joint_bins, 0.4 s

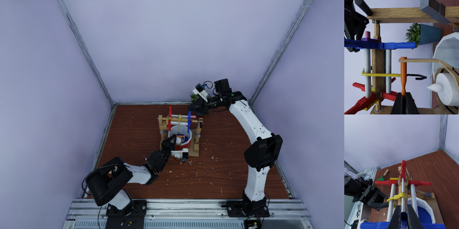R joints 16 116 119 -53 -67 -27, 400 -24 332, -2 95 -31, 94 -8 -32, 10. L joints -47 90 21 71 -20 91, 311 58 196, 89 -45 5, 5 -2 -100, 7. Camera -104 50 895, 64 3 -77, 1 -100 -3

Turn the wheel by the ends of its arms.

128 128 128 128 128 128 0 128 129 128 129 128 128 0
